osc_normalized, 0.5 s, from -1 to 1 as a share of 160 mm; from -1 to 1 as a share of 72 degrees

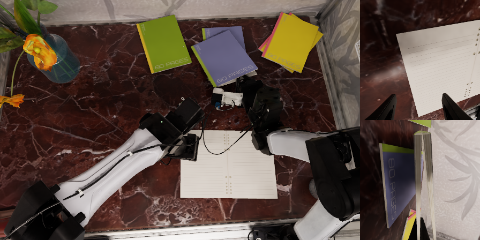R 486 -217 67, 94 13 -32, 31 9 95, 2. L 259 -21 59, -5 -26 -97, -18 -95 26, 62. Camera 154 8 758, 27 -3 -96, -6 -100 2

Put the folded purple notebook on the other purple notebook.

[0.000, 0.006, 0.000, 0.002, 0.000, 0.000, 1.00, 0.002, 0.008, 0.005, 0.003, -0.005, 0.003, -0.29]
